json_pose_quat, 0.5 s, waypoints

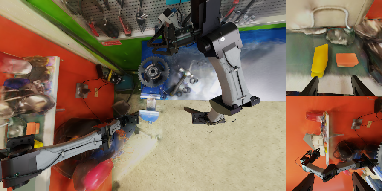R 354 18 431, -8 98 -21, 5 -20 -98, 64. L -6 599 487, 8 87 -49, 100 -8 2, 57. Camera 150 -11 826, 5 19 -98, -6 -98 -20
{"right": {"position": [0.354, 0.018, 0.431], "rotation": [0.630, -0.775, -0.044, 0.014], "gripper": 0.064}, "left": {"position": [-0.006, 0.599, 0.487], "rotation": [0.336, -0.632, -0.590, -0.374], "gripper": 0.057}}

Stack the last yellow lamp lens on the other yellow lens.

{"done": true}
